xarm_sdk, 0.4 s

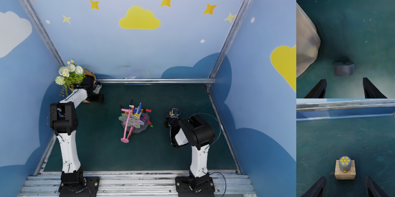R 407 -231 43, 93 -10 -36, -12 -99 -2, 60. L 546 310 65, 46 -7 -88, -14 -99 0, 60. Camera -122 -54 889, 63 0 -77, 0 -100 0
right.set_servo_cartesian([406.6, -231.4, 43.4, -176.5, -68.8, -10.2])
right.set_gripper_position(542)
left.set_servo_cartesian([546.3, 310.4, 64.6, 179.9, -27.8, -8.0])
left.set_gripper_position(540)

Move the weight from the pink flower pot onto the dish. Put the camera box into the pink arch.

right.set_servo_cartesian([425.8, -231.5, 28.4, -178.9, -68.3, -6.9])
right.set_gripper_position(545)
left.set_servo_cartesian([555.4, 309.6, 42.3, 180.1, -27.4, -7.8])
left.set_gripper_position(541)
